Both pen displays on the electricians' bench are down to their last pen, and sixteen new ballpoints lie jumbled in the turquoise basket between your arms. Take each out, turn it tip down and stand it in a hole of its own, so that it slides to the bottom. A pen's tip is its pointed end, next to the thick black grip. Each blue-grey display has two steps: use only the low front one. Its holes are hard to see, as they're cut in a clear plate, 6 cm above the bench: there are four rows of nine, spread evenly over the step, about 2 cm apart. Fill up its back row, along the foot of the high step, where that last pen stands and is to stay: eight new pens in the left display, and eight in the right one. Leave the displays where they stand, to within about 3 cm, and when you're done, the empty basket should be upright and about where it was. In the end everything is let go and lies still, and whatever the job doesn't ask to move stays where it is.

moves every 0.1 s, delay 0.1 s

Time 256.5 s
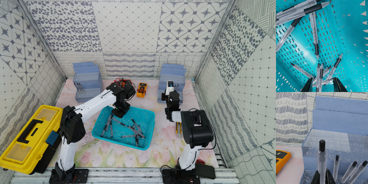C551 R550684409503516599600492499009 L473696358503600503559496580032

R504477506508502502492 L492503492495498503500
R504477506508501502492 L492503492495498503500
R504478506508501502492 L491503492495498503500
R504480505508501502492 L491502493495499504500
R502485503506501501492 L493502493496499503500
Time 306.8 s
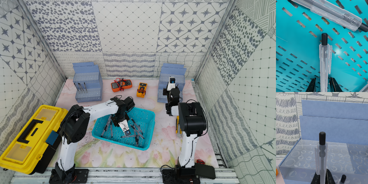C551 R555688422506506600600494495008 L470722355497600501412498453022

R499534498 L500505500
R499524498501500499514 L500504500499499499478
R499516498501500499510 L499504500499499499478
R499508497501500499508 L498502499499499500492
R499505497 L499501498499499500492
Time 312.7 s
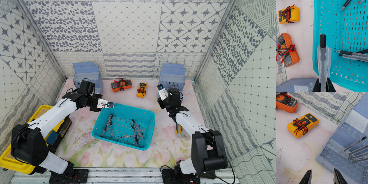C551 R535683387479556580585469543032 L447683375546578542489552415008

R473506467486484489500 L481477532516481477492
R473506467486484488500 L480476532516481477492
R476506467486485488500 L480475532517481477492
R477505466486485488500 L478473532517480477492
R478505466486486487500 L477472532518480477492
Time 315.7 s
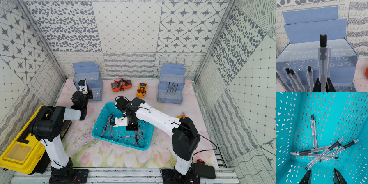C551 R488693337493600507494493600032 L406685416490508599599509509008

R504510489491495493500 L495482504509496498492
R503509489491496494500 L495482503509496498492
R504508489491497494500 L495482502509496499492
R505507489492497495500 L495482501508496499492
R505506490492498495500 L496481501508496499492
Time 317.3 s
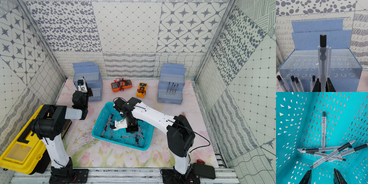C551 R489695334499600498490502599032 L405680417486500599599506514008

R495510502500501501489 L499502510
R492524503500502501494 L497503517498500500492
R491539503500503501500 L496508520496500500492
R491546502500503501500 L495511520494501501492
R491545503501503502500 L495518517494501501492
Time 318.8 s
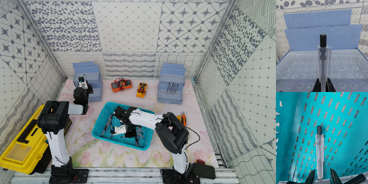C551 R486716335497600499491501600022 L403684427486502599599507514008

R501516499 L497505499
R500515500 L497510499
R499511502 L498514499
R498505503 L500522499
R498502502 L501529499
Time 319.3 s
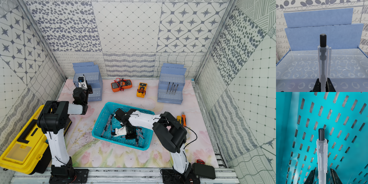C551 R487721335498600499492501600022 L402686427486503599599507513008

R499501501500500501478 L500530498
R500501501500500500478 L500529498
R500501500500500500492 L500520497501500500514
R499501500500500500492 L500512497502500500510
R492500501500500500492 L499506497501500500507
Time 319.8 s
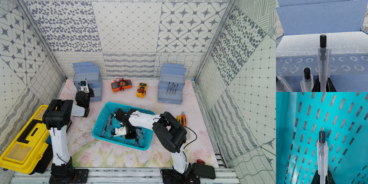C551 R486721335497600499492501600008 L402696427487504599599507513019

R485499502 L499503497
R476499503 L500504495
R469498503 L500505492
R469494504 L502502481497500500500
R475491503 L503497472496500499500
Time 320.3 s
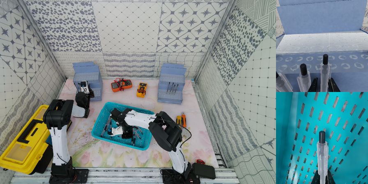C551 R479721336498600499491501600008 L402698425487505599599507513017

R486476502 L505479467491500498500
R495461500 L505459468488499497500
R500452499 L505460478489499497500
R503451498 L505479485490499498500
R504454496 L503510489487499499500
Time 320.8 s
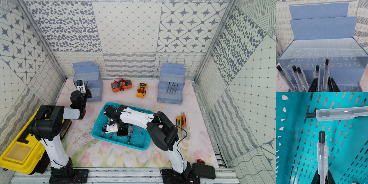C551 R474713338498600499492501600008 L403682416488510599599505512017

R505456496 L502524492486499500500
R504464496 L502514493491499500500
R504467496 L502504494495499500500
R503469497 L502499495
R502469498 L502496496
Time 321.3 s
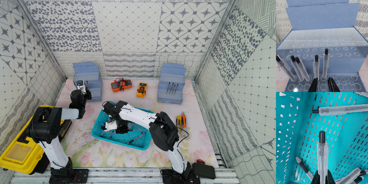C551 R475706337500600498492502600008 L403690414488523597599506511017

R501468499501500503492 L502494496
R501469499501500503492 L502493497
R501470499501500503492 L502493497
R501471499501500503492 L500496498
R502474499 L499500498
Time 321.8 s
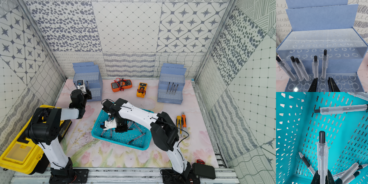C551 R474701337500600497492503600008 L403687414487522597599506511017

R502477499 L499503499
R502479499 L500503499
R501479499502500503492 L500502499
R501479500502500503492
R500480500502500503492
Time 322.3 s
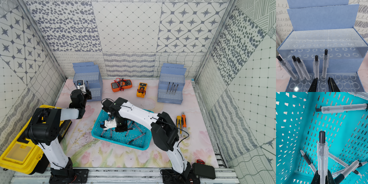C551 R475700337500600497492503600008 L403688413487523596599507512017

R500482500502500503492
R501488500
R501496499
hold
R500503500
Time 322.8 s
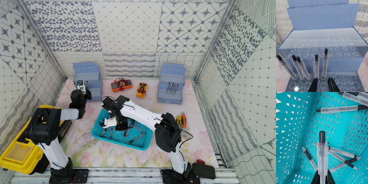C551 R475695337497600499492501600008 L403688413487523596599507512017

R499503501
R499503501
R499503501
R499502501
R499502501
R499502501
R500503500
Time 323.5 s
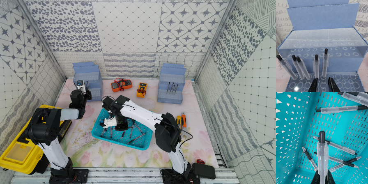C551 R475694337497600499492501600008 L403688413487523596599507512017

R500503500
R500503500
R500503500
R500503500
R500503500
R500503500
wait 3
R501496501502502502492
R502491502504504503492
R505477506508508508492
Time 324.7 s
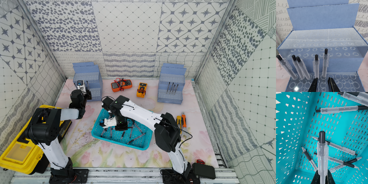C551 R475696337497600499493501600008 L403688413487523596599507512017

R508460510512512512492
R507458510512511512492
R509454516514512513492 L500500500500500500515
R514459520514514512492 L500500500500500500515
R516466520512513510492 L500500500500500500508
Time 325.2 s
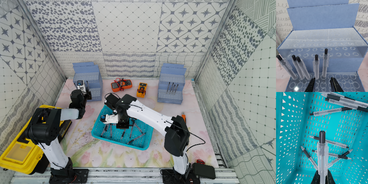C551 R477684339486599510504491599008 L403688413487523596599507512032

R519465525514514512492 L502499498498501500500
R522464529516515514492 L504499497496502500500
R519471525514513512492 L504499496496502500500
R521474530516514513492 L510498492492503501500
R522479534517515515492 L516499489488504501500
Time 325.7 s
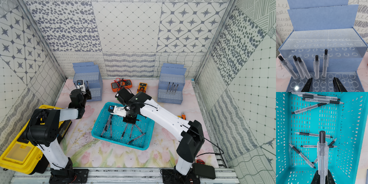C551 R485676346477594525521480596008 L404687412487525596599507511032

R519484529514512512492 L515501490488504501500
R519482534517513514492 L518500486486504501500
R519481537519514516492 L521501483485504501500
R516484530516511514492 L518500486487503501500
R519480535518513515492 L522497482487503501500
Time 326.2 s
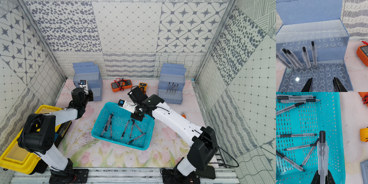C551 R496677355473588539538472588008 L413686406494538592600509503032

R517477538520514517492 L523498478485502501500
R515480531517512515492 L519500481487502501500
R517478534519513516492 L521499478486502501500
R518476536520513517492 L522501476485501502500
R516478531518511515492 L519501479487500502500
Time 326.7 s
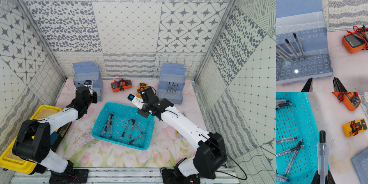C551 R505678364470578555554466577008 L422685398499550586599510496032

R518475534519512516492 L522500476486501502500
R518473536521512518492 L521501474485500502500
R517474531519511516492 L516500478487500502500
R519472533520512516492 L520500475487501502500
R519469535522513517492 L520501472485500503500
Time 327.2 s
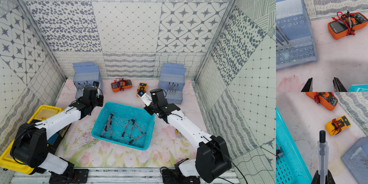C551 R514679374471567569569465563008 L434685389503562578599510489032

R517471530520511515492 L517500476487500503500
R521470532521512516492 L519500474487501502500
R522468535523513517492 L518503472485500503500
R520471530520511515492 L514502476487500503500
R522473532520512515492 L520501475486501503500
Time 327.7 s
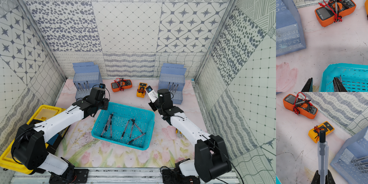C551 R523677384475551582582467546008 L445683380506572569598509482032

R523475534521513516492 L520506472484500504500
R520477529519512514492 L516509476486500505500
R523477530520513514492 L518512473484501505500
R526472531522514515492 L518513471483500506500
R525472527520513514492 L516510476485500505500
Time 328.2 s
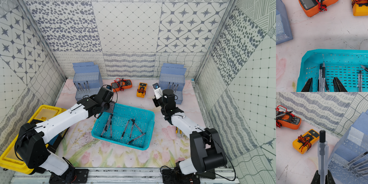C551 R530677394480536591591473531008 L455683371508581559597507477032

R527474526521514514492 L519511473484501505500
R527473526522515515492 L519514470483501505500
R524474522520514513492 L517513474485501505500
R526478520520516514492 L519518471483502505500
R525477517522516514492 L518520471483502505500
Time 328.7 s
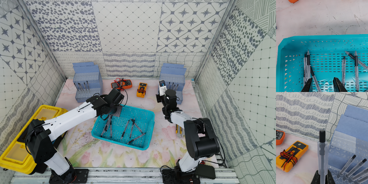C551 R537678403489522597597482515008 L465684362509588547596505472032

R522478514520515513492 L514518475485502505500
R522482511518513511492 L513520476485502505500
R520480509516511509492 L510519479485502504500
R518482508515510508492 L510518482486502504500
R516483506513508507492 L507516484488502504500
